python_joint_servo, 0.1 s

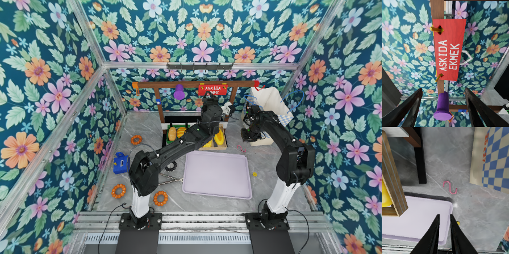R joints 6 107 95 -68 -1 5, 390 -256 140, 15 4 -99, 4 -100 -3, 21. L joints -49 108 101 9 -52 89, 449 -11 400, 100 5 2, 2 -1 -100, 74. Camera -127 72 901, 63 -1 -78, 0 -100 1
right.servo_j([0.111, 1.871, 1.660, -1.183, -0.025, 0.094])
right.gripper.move(0.021)
left.servo_j([-0.857, 1.881, 1.757, 0.166, -0.903, 1.559])
left.gripper.move(0.074)

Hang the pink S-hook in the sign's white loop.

right.servo_j([0.092, 1.988, 1.718, -1.211, -0.015, 0.064])
right.gripper.move(0.020)
left.servo_j([-0.859, 1.884, 1.758, 0.157, -0.898, 1.549])
